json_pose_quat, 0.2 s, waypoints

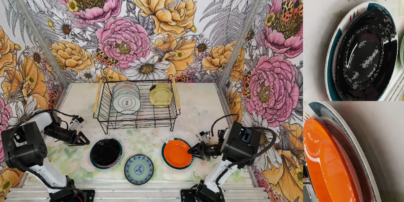R 208 -278 29, 10 85 -52, -10 -51 -85, 21. L 240 284 82, -7 -74 -67, -25 -64 73, 70. Camera -128 -66 882, 63 0 -77, 0 -100 0
{"right": {"position": [0.208, -0.278, 0.029], "rotation": [0.490, -0.869, 0.069, -0.021], "gripper": 0.021}, "left": {"position": [0.240, 0.284, 0.082], "rotation": [0.403, 0.905, -0.131, 0.020], "gripper": 0.070}}

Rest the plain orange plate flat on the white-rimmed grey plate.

{"right": {"position": [0.208, -0.293, 0.027], "rotation": [0.459, -0.886, 0.053, -0.024], "gripper": 0.022}, "left": {"position": [0.240, 0.283, 0.082], "rotation": [0.404, 0.905, -0.131, 0.020]}}
